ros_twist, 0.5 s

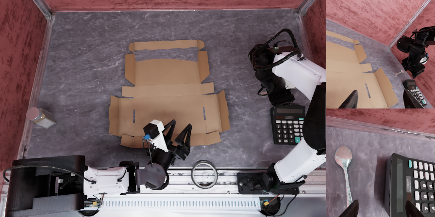R 296 -385 77, -12 -66 -74, -98 -2 18, 59. L 168 -5 158, 87 -49 -6, -37 -73 58, 60. Camera 19 38 786, 31 1 -95, 0 -100 -2

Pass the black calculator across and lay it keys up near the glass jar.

right_twist: {linear: {x: -0.025, y: -0.026, z: 0.001}, angular: {x: 0.16, y: 0.16, z: -0.14}}
right_gripper: {position: 0.060}
left_twist: {linear: {x: 0.000, y: 0.000, z: 0.000}, angular: {x: 0.00, y: 0.00, z: 0.00}}
left_gripper: {position: 0.060}
